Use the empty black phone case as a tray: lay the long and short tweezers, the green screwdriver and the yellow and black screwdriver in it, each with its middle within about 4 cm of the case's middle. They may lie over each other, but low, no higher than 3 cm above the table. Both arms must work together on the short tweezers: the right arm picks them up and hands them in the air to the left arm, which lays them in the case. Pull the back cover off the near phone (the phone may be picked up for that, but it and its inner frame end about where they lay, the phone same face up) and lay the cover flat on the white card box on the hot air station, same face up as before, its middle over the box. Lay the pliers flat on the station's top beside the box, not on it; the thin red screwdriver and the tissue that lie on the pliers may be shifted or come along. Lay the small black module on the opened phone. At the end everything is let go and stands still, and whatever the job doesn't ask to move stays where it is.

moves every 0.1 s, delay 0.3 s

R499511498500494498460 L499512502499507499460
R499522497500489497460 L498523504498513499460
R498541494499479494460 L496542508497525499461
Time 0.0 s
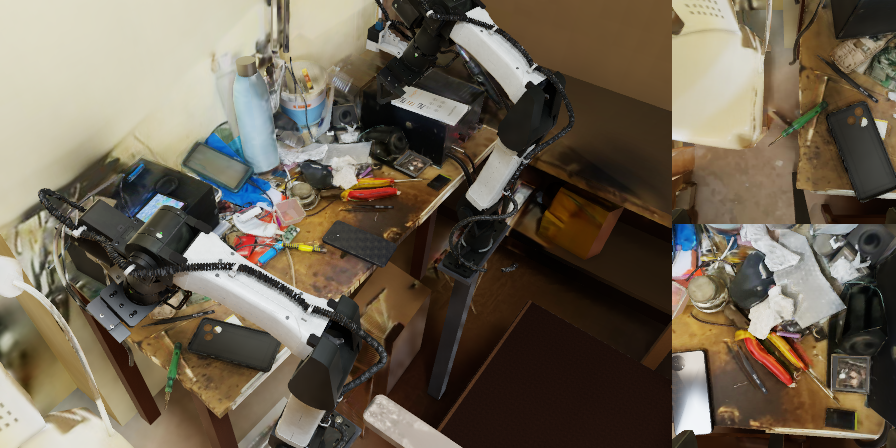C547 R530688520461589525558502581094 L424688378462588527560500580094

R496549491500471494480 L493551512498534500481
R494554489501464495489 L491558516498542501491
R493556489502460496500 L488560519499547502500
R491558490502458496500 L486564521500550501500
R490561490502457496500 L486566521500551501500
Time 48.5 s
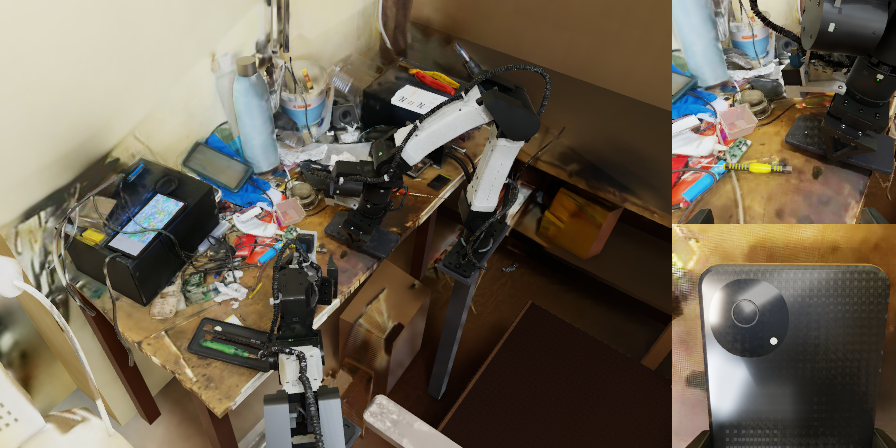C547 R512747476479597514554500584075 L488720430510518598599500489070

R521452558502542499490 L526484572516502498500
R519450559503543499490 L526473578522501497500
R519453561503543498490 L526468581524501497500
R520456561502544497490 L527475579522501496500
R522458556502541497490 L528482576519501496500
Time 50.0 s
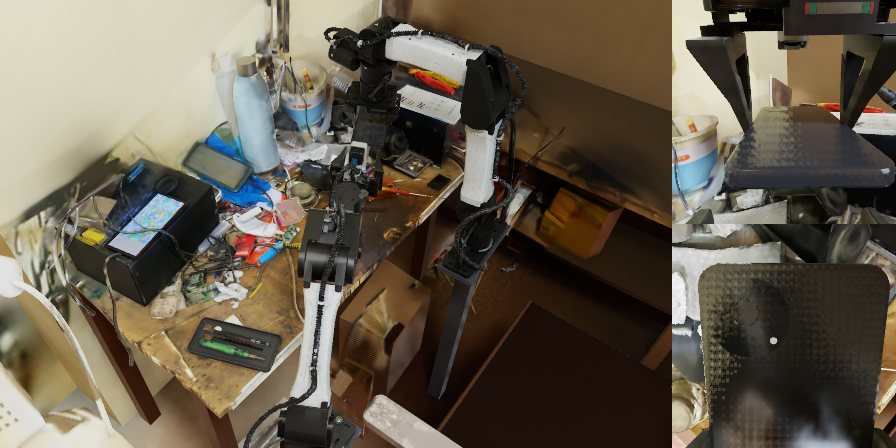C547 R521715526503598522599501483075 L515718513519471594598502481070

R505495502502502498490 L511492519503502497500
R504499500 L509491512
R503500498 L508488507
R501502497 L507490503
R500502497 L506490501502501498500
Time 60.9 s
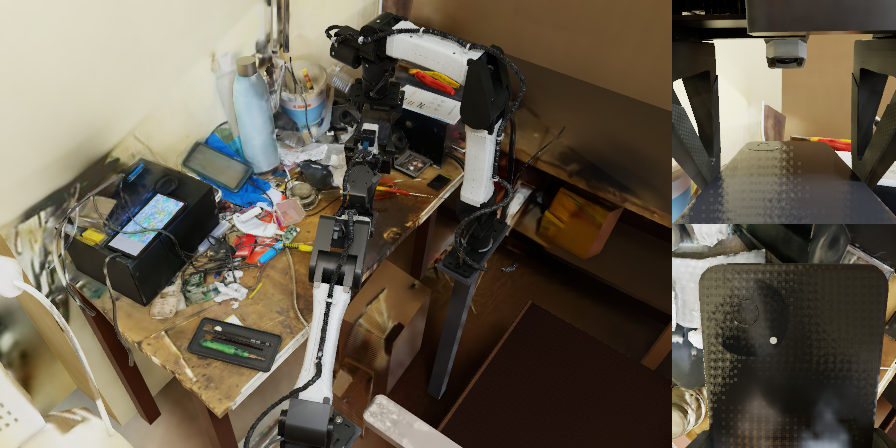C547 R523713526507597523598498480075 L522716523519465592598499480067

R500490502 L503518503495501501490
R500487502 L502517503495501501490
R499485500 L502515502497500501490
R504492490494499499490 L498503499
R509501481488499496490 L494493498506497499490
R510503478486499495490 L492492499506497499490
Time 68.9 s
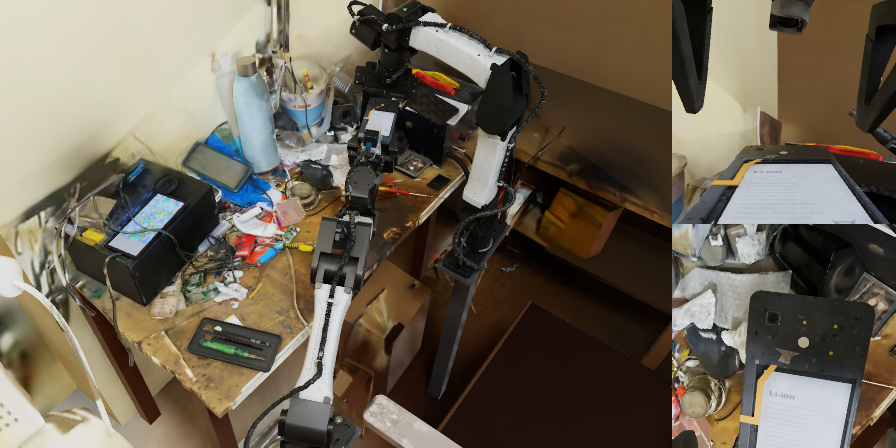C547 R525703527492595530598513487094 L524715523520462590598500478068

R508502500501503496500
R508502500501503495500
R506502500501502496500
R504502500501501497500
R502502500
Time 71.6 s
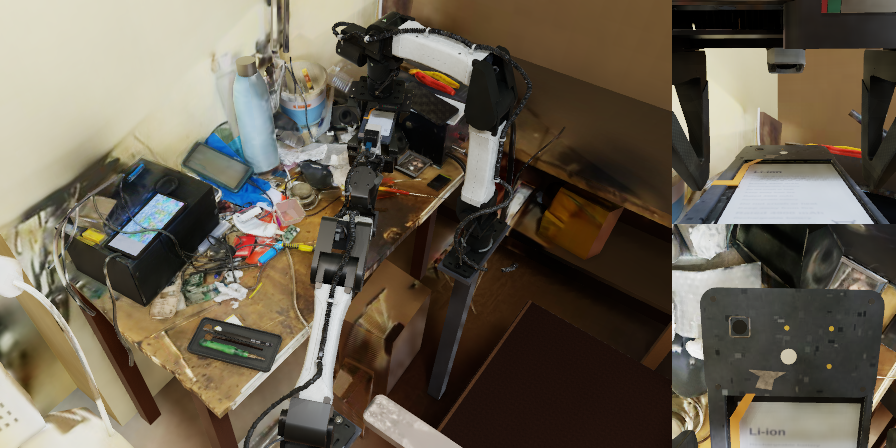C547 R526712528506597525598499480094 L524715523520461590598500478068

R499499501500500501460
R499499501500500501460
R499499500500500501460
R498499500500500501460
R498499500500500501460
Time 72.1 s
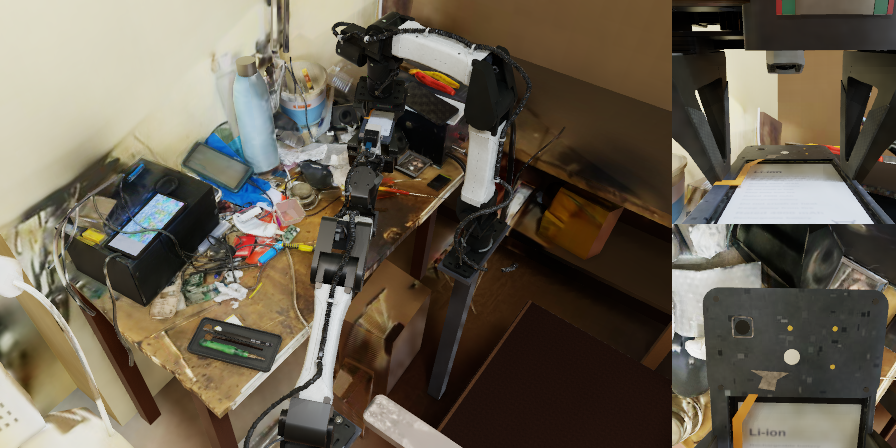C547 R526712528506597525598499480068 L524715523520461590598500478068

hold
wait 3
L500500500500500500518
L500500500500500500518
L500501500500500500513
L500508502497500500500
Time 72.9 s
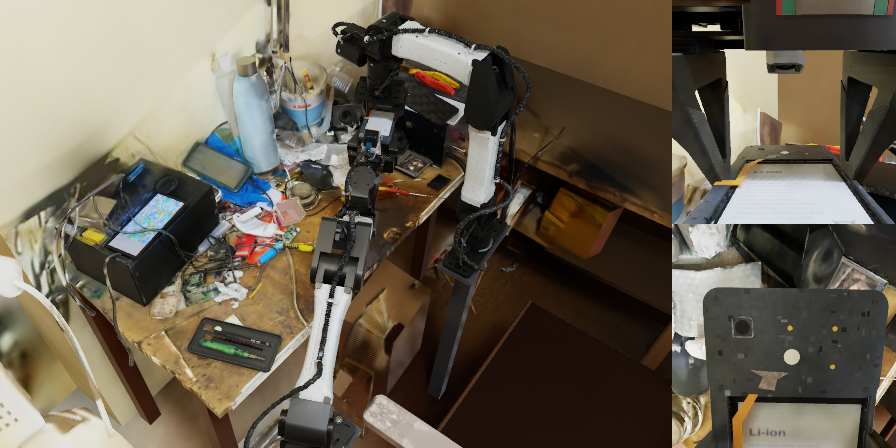C547 R526712528506597525598499480068 L524715523520461590598500478071

L501511503495500501500
L501511503495500501500
L501512503495500501500
L501511503495500501500
L501520495491499501500
L501527486487498501500
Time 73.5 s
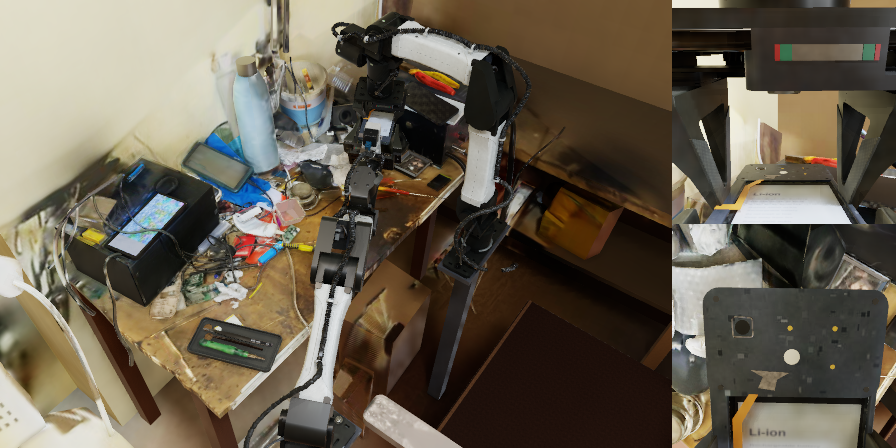C547 R525713528505597524598499480068 L524712522520458588598500478084

L496519464483498502500
L491488445484498502500
L483458432487498502500
L479441429490498501500
L469450432488499502500
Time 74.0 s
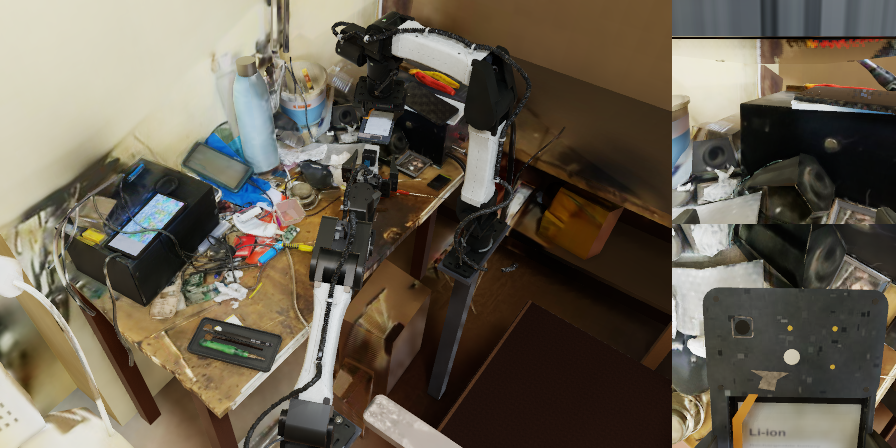C547 R525712528505597525598500480068 L522736513521487597598499479084

L461471435483499503500
L452487439479499504500
L452495438476501505500
R498506491500494500490 L458497436475503505500
R496511482500488500490 L461498434474505505500
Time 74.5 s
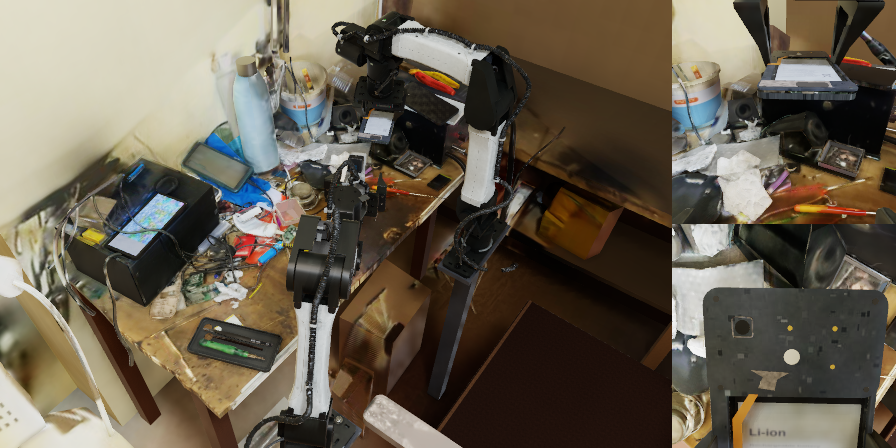C547 R525712528505597525598500480068 L508720485517508598599499483084

R493522466500478499490 L463503432473505505500
R490526452500469500490 L463509430471506505500
R487528444501463502490 L464514427469507505500
R484529443501460503490 L465516425468507505500
R481532443501458504490 L469510429470508504500
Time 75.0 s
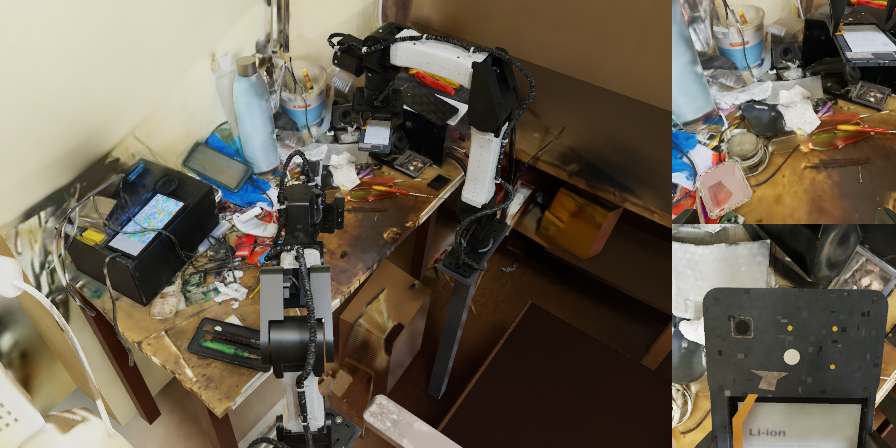C547 R524719520504597524600496497068 L485713462512535593599500487084

R480534443500458504490 L473500433474509504500
R480534442499458504490 L483497444480509502500
R479534442499458505490 L492498452483509501500
R480531445499460505490 L504498468490509500500
R482529448499463505490 L510494482495509500500
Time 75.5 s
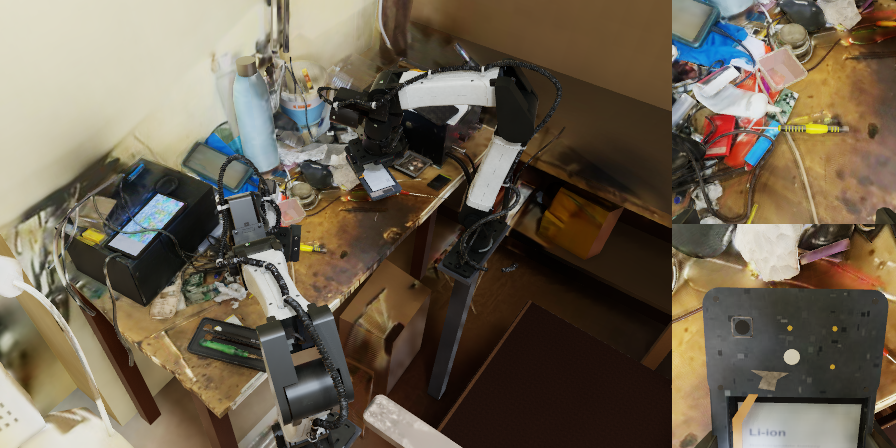C547 R519732496493597523587495549068 L465717437508566575599501489084

R484528458498469505490 L512491491500507500500
R487530465498475505490 L509487497502506500500
R491533477498483503490 L507485499504505500500
R495535484498489502490 L507484500504504500500
R496533490498494501490 L505486501504503500500
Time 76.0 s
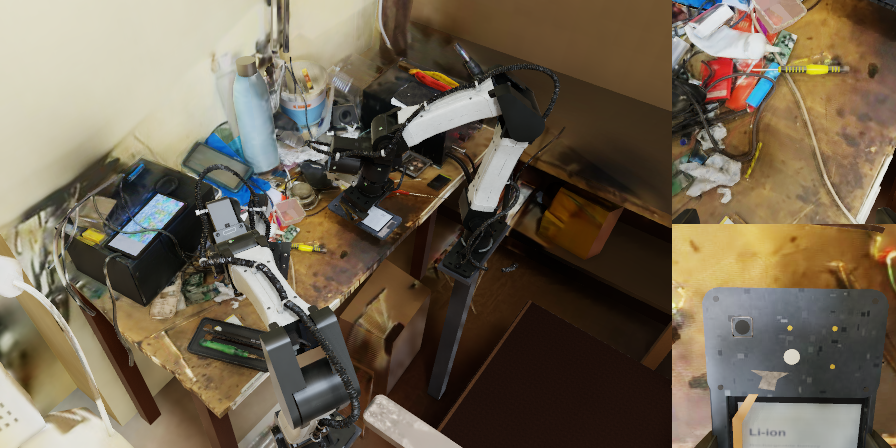C547 R513744478481597517557497582068 L465720429511575565599498484084

R498529493498496501490 L504490500503502500500
R498524493498496502490 L502496500
R500522494498497502490
R501520494498497501490
R502518494498497500490
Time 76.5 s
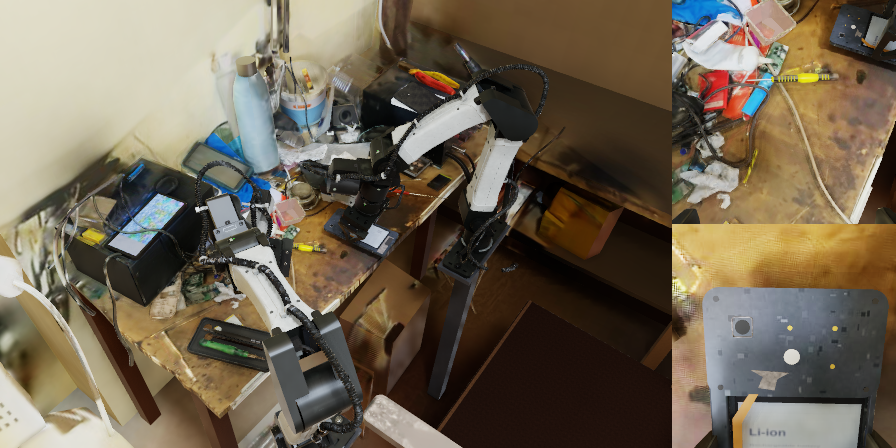C547 R511754475480597516551497586068 L467716429514572568598499481084

R502516494498497500490
R504515494498497500490
R505513494498498499490
R506512494498498499490
R506510494498498499490
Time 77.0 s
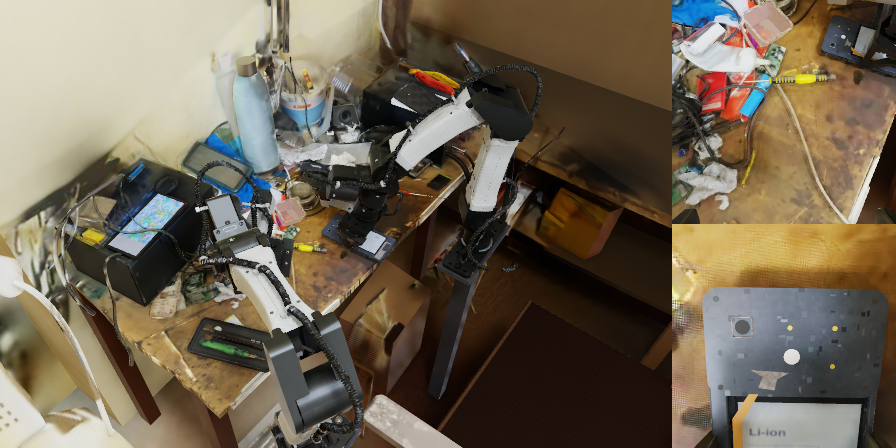C547 R510757475478596516551498586068 L467716429514572568598499480084

R506509494498498499490
R507509494498498498490
R507509494498498498490
R506508495498498498490
R504505497
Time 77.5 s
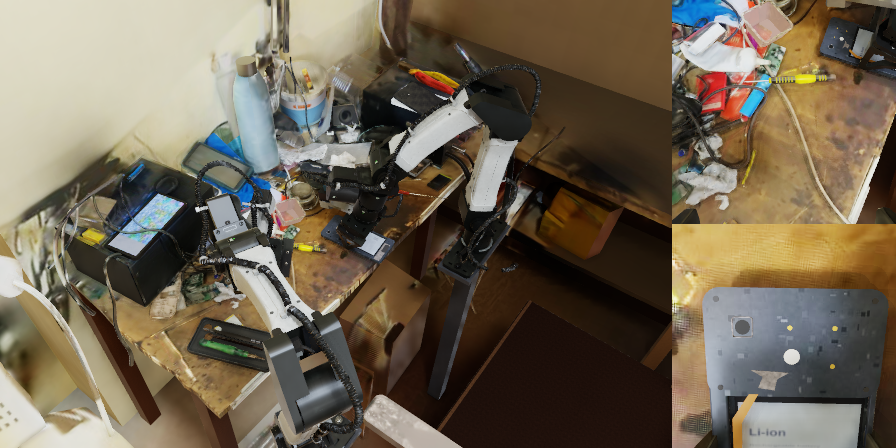C547 R510758475477596516551498586068 L467716429514572568598499480084

R501502498
hold
hold
hold
hold
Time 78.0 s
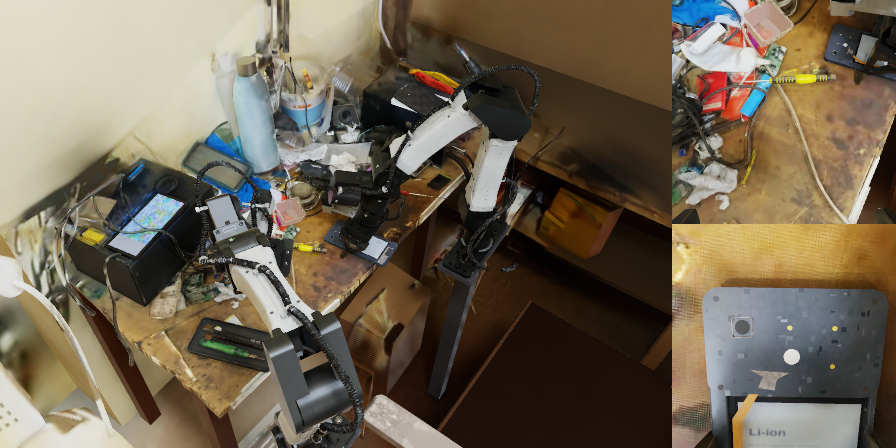C547 R511760474478597513550499587068 L467716429514572568598499480084

hold
R501500501500500500514 L500501501500500500460
R501500501500500500514 L500501501500500500460
R501500500500500500512 L500501500500500500469
L500501500500500500489
L500501500500500500495
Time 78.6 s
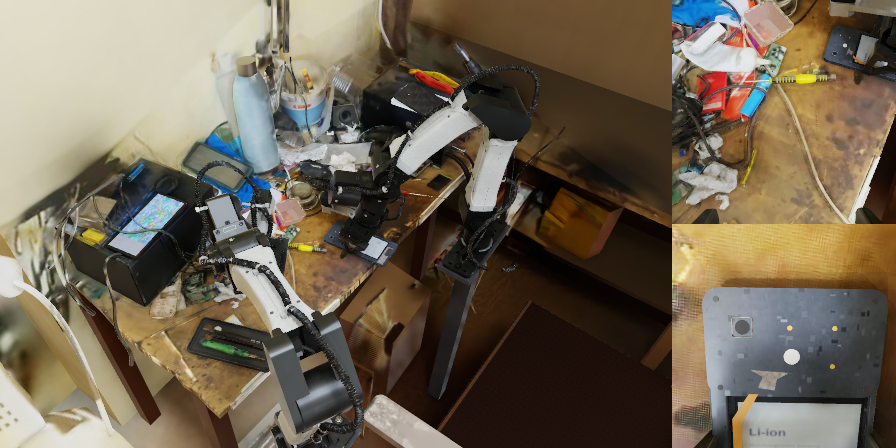C547 R511760474478597513549499587080 L467716429514572568598499480045

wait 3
R500486501
R500473500
R505456505503507501500
R508441510506515503500
R518450518511526503500
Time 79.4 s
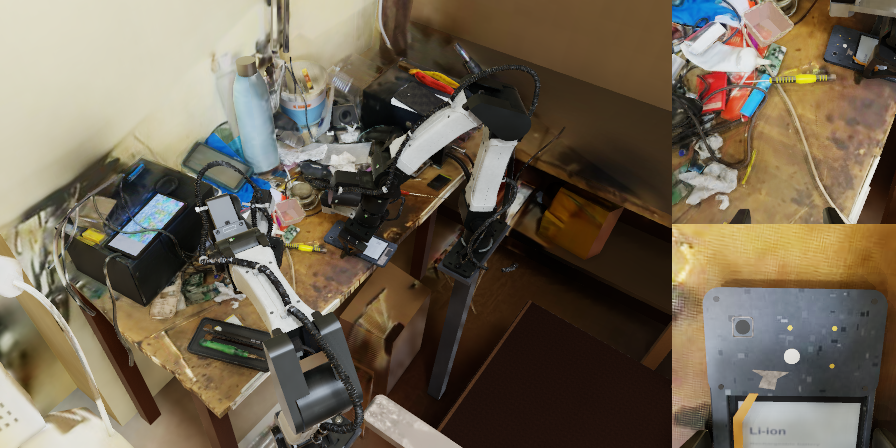C547 R512760474479597513549498587080 L467716429514572568598499480035

R529467527515536501500
R538482533518543499500
R539486536519546500500
R539484538521548502500
R539482538522548503500
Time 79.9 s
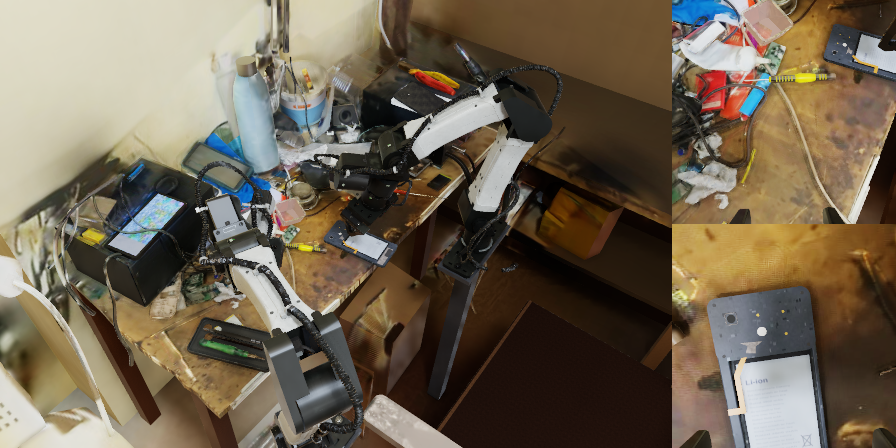C547 R516746477481594527569494572080 L467716429514572568598499480035

R540482538523548503500 L503502506498494499500
R540482537523547502500 L506505511496488498500
R540482536524547502500 L510510519493477496500
R539480536524547502500 L513515525490468494500
R539479537522546502500 L511520530488460493500
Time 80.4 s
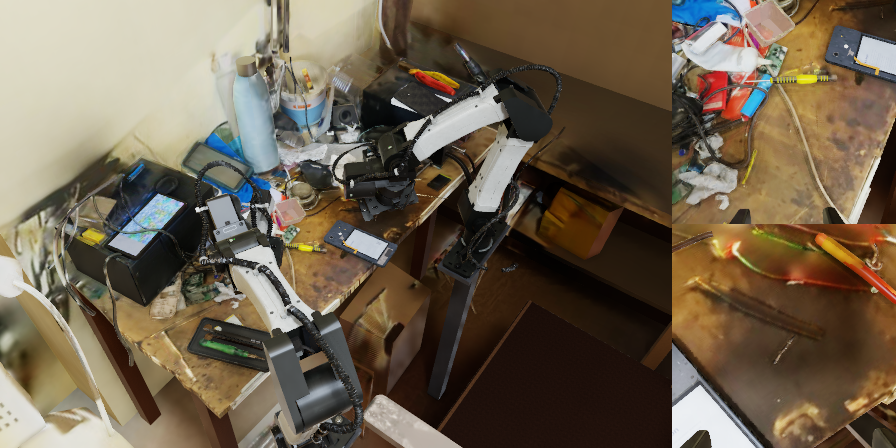C547 R529743487500587550596486523080 L467716430513572568599498483035

R540478537521544501500 L507519533487453493500
R544482541517540500500 L503511537489449494500
R548487544515537500500 L503505538490447495500
R551499550517532498500 L504508533489447495500
R554510551521527494500 L506514526486447495500
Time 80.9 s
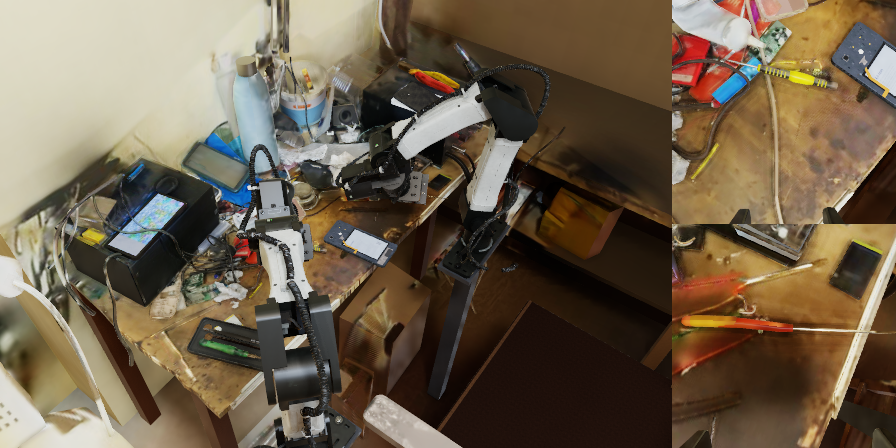C547 R541741499528578557594491466080 L478725441498583556598489519035

R542514545518516495500 L507517521485448495500
R527512540514507496500 L509519517483448495500
R512504528510500497500 L510520514482449496500
R504498519508497496500 L511521511481450496500
R502494511506497495500 L507532504480454497500
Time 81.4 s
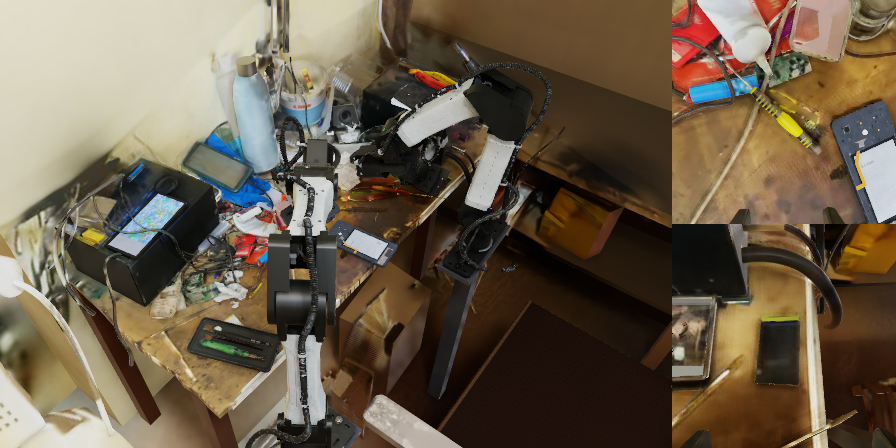C547 R559747515549569553575498433080 L485729459481590538570485570035

R505493508504498495500 L504541498479457498500
R507493505503499494500 L496545485480469501500
R508493505503499493500 L492544477483480502500
R507494503502499494500 L491529470485489503500
R507495502501499495500 L494514478490494504500
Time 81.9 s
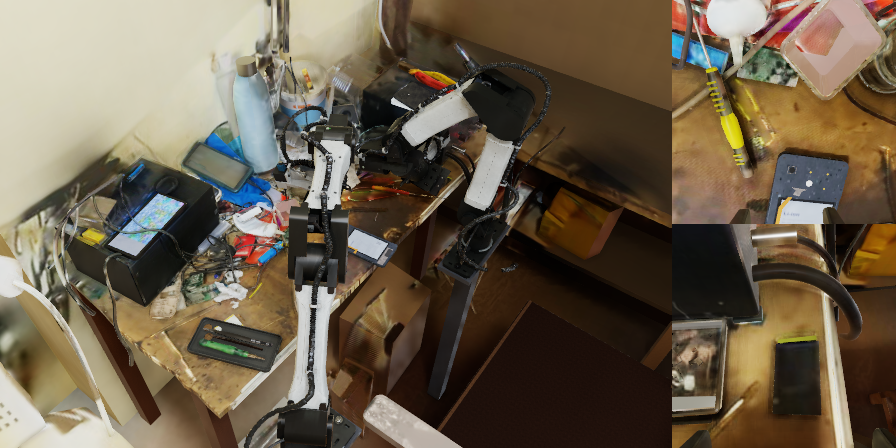C547 R559748518547568556575502434080 L490740475478596517525488596035

R506497500500500496500 L495503486494496503500
R505498499499500497500 L495502487494497503500
R505499498 L495502487494498503500
R503500498 L495502487494498503500
R502501499 L496502487494499503500
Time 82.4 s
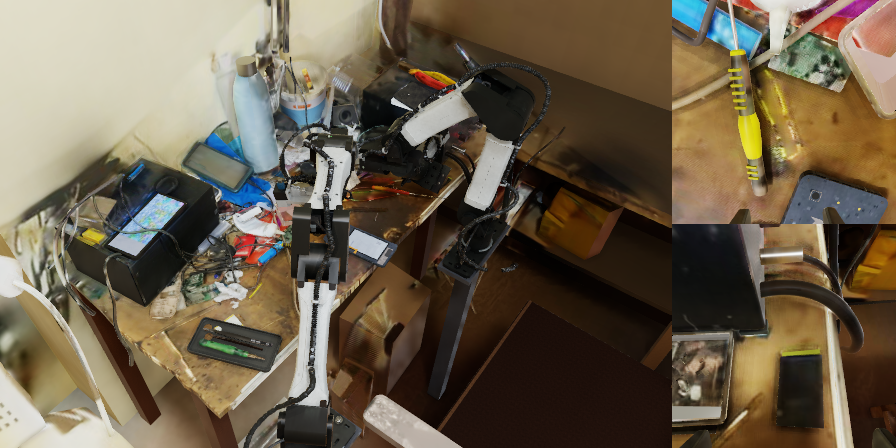C547 R560747520549564559576501436080 L489747471477597508517496598035

L496502489494499503500
L496502492496500503500
L496501495497500503500
L497501499
L498502500
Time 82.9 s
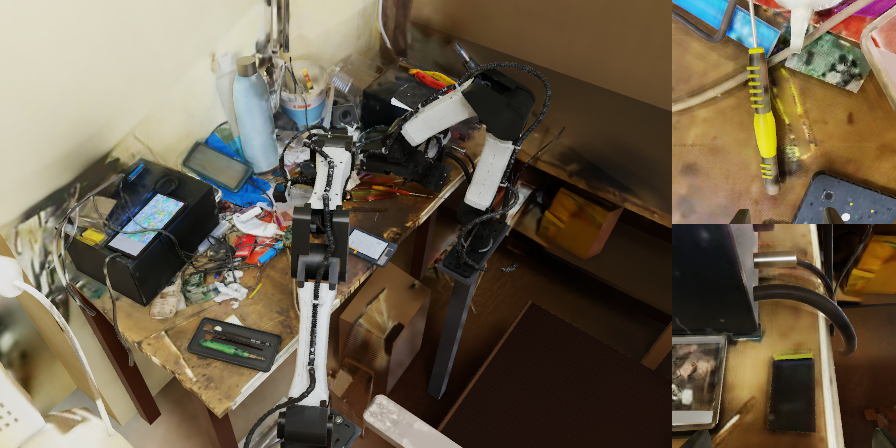C547 R561747519550564558576499435080 L489747468477597503516500599035

L500502502
L500502503
L501501503
L501500502
hold
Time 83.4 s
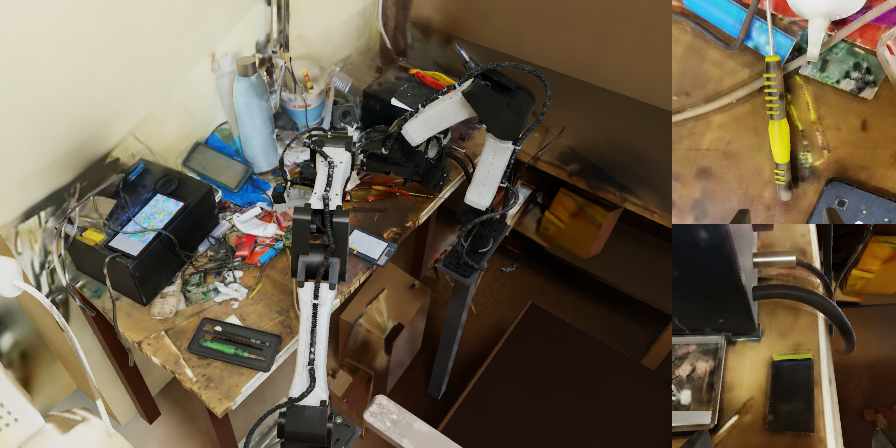C547 R561747519550564558576499435080 L488747467474597502516502599035

hold
hold
R502508503500501501482 L497508499500498500500
R505515507500501501482 L493516498500497500500
R506520510501500501491 L491523497500496500500
R502522512 L488523500502495500500
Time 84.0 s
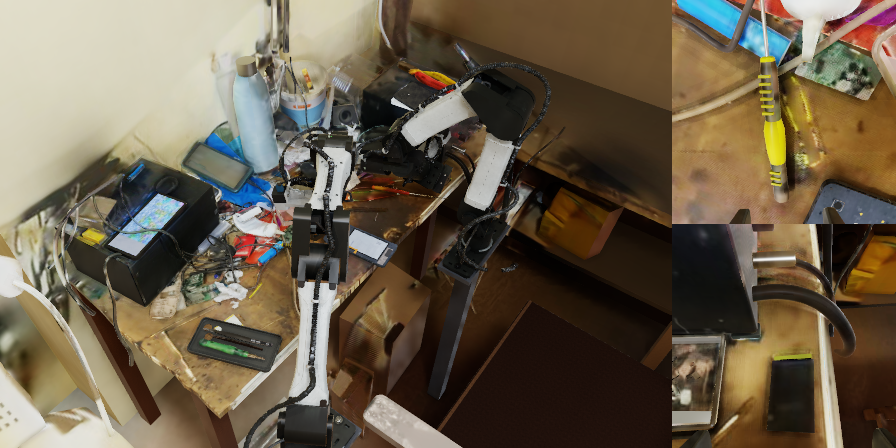C547 R561747519550564558576499435072 L488747467474597502516502599035

R498519513502498502500 L488515505506495499500
R496516513503498502500 L490510508507495499500
R495513512503498502500 L493505508507497499500
R495511510503499502500 L496500510508498499500
R494509509504499502500 L498500508507498500500
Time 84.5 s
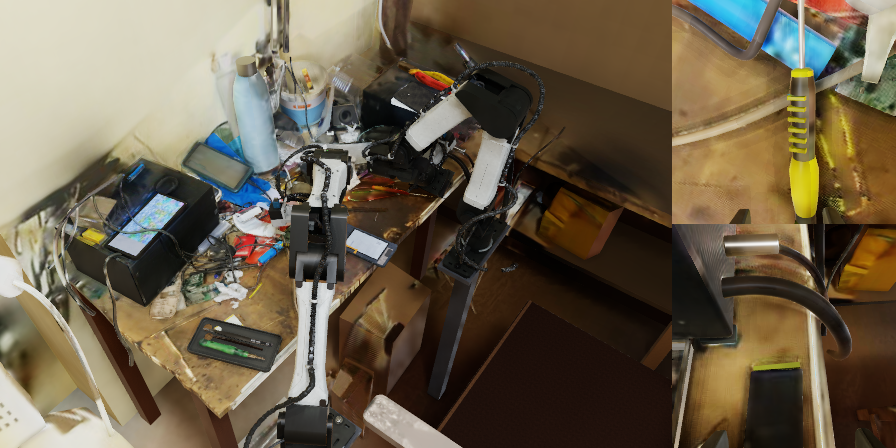C547 R566755521552565555575496434063 L485759463474596495511509599035

R494508508504499502500 L498499508507499499500
R495507506504499501500 L498500508506499499500
R496505506503499501500 L498501507506499499500
R496503506503499501500 L498501507505499499500
R496501505503500501500 L498501507505499499500
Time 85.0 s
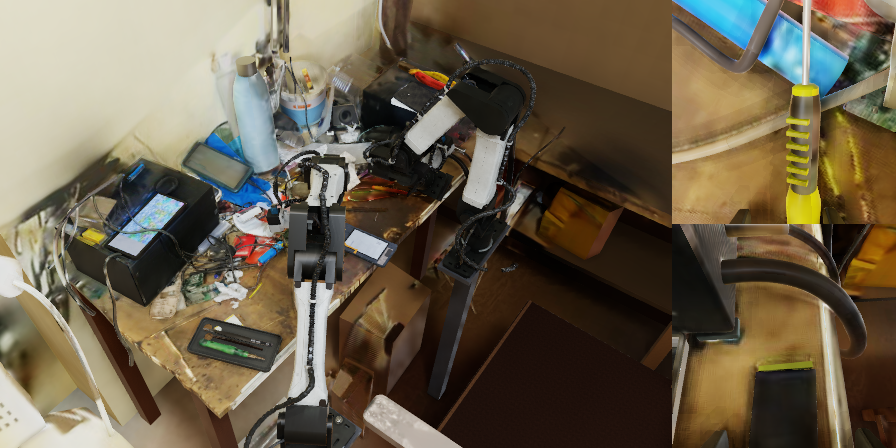C547 R565759522551566556575497434063 L484761464474596497510506599035

R496501505503500501500 L498501507505499500500
R496501504503500501500 L498501507505499499500
R496501504503500502500 L498501506505499499500
R496501504503500502500 L498501505504499499500
R496501503 L498501505504499500500
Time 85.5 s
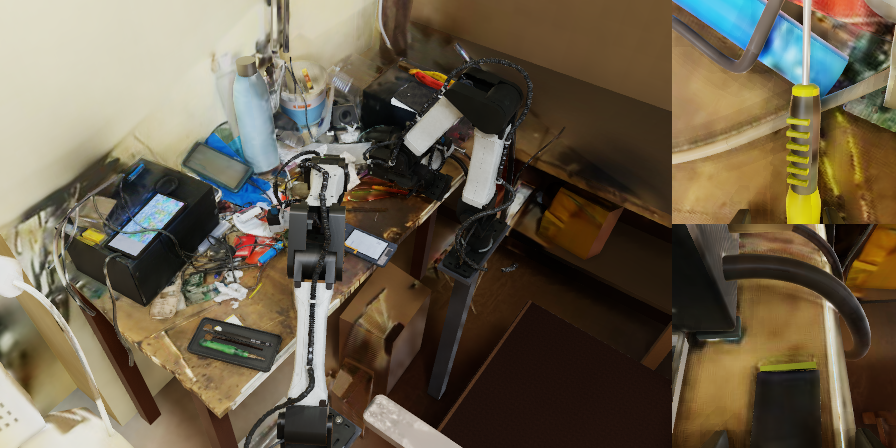C547 R565759523551564557576497435063 L484761464474596497510506599035

R497501501 L498501505503499499500
R498502500 L498501505503499499500
R498502500 L499501505503499499500
R499502499 L499501504
R499502499
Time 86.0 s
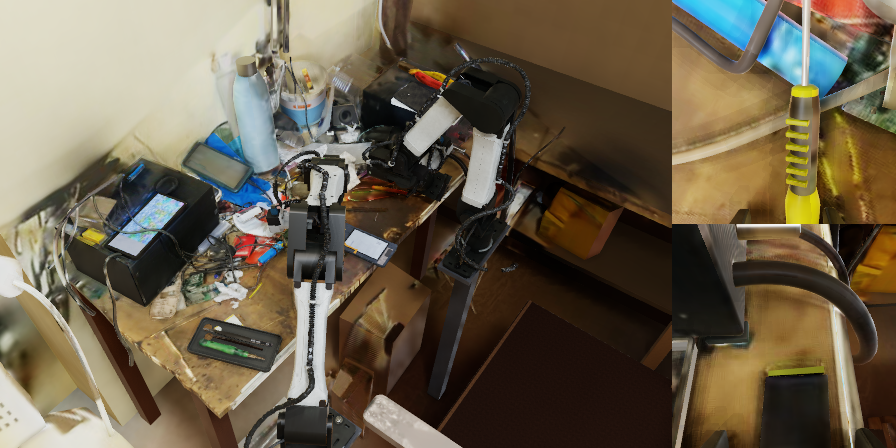C547 R565759524551563558576499435063 L484761465474597499510504599035

R499502499
R500502499
R500502499
R499502499499501501460 L500501500500499499466
R499502499499501501460 L499501500500499500466
R500501499499500501460 L500500498499500500487
R500500498499500500467 L500500498499500500491
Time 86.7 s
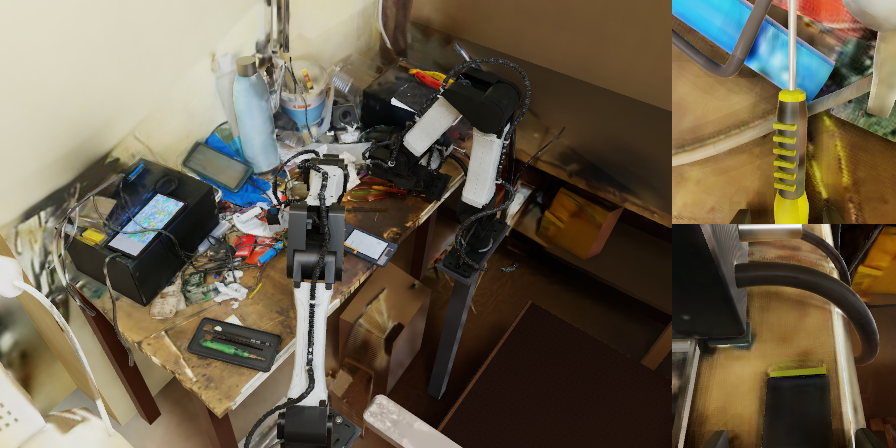C547 R564760524551563559576500435045 L484761466474597502510501600014

R500500498499500500467 L500500498499500500491
R500500498498500500467 L500500498499500500491
L500500498
L500500498
L500488498
L500475498
R498487496 L497456490499501500491
R496474493 L493440485
R487460483499492500490 L481448461501504499491
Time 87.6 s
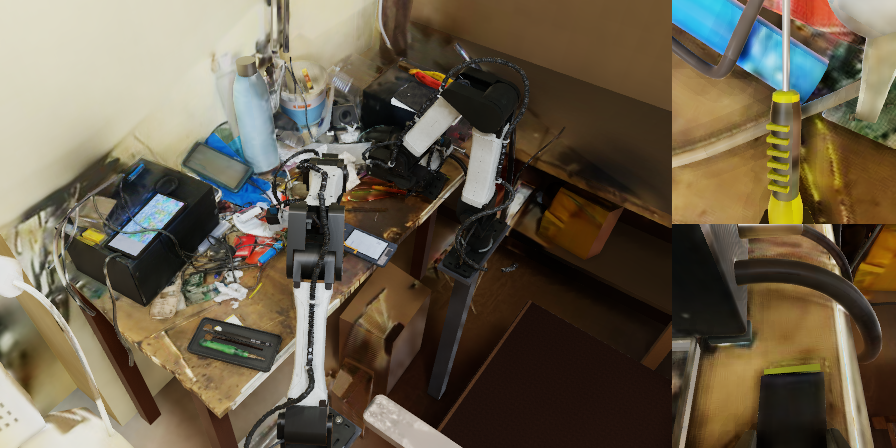C547 R564760524550563559576500435035 L484760466474597500509502600010

R479449477502483499490 L472453444503507499491
R475459469503472497490 L466464432504509499491
R476473465503466495490 L466474444509511499491
R476485464504462494490 L468484451510513499491
R477491464504461494490 L469488452510514499491
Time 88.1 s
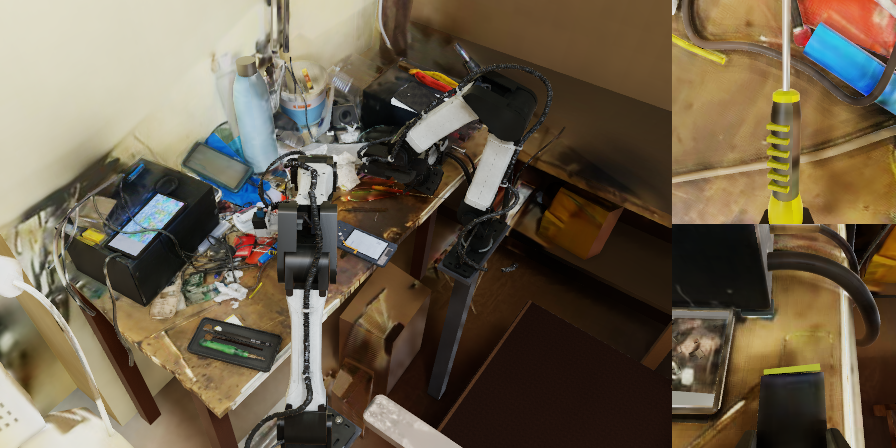C547 R556749516537568564585503448035 L475749445474596492509510599010

R475492466505460495490 L470487457510514499491
R472491468506460496490 L472486460510514499491
R470491468506459497490 L477489469510513499491
R466491468506458499490 L482494474508513499491
R462491467506457501490 L489504488508512500491
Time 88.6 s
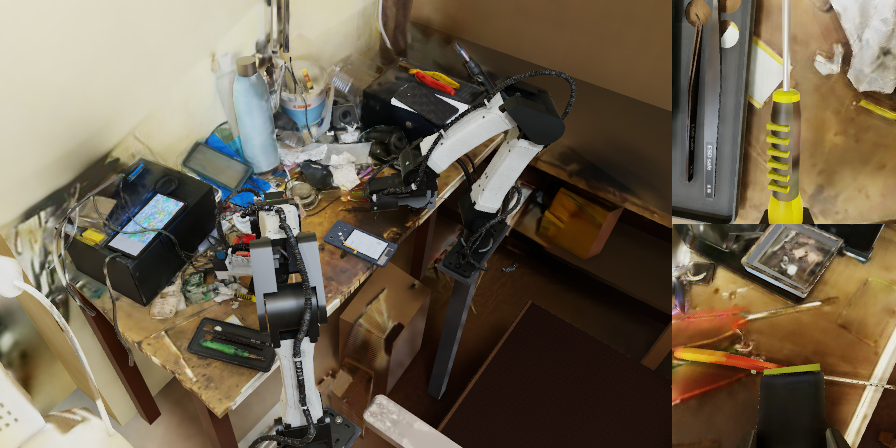C547 R543747499499568573600502500035 L461747416475597496517509598010

R458491466506456502490 L493512498507511500491
R457491465506456503490 L498515508507509500491
R456491464506456503490 L498513515509507500491
R459491466505461504490 L499510518509505500491
R461491468505465505490 L499510516508504500491
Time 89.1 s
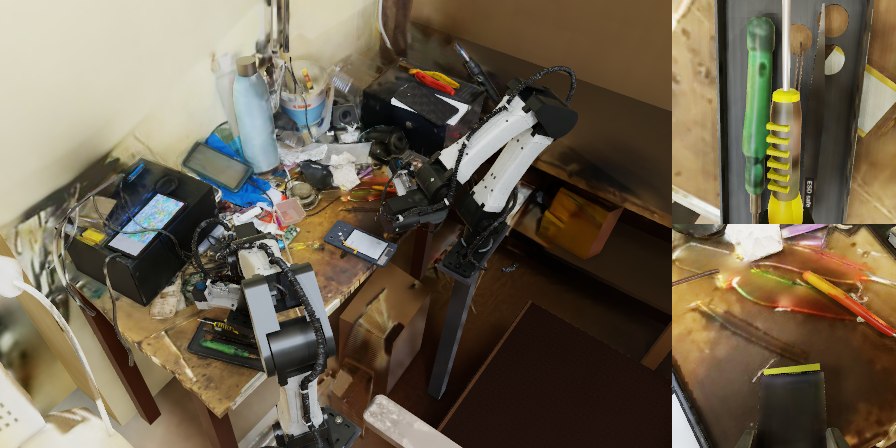C547 R531747484462569562585500552035 L455752403476597497524509597010

R465497473504471506490 L500509515507504500491
R469502476503475507490 L500509514506504499491
R475507483503483507490 L500507513505504499491
R479508489502489508490 L501506513505503499491
R482507493502494508490 L501503512505503499491
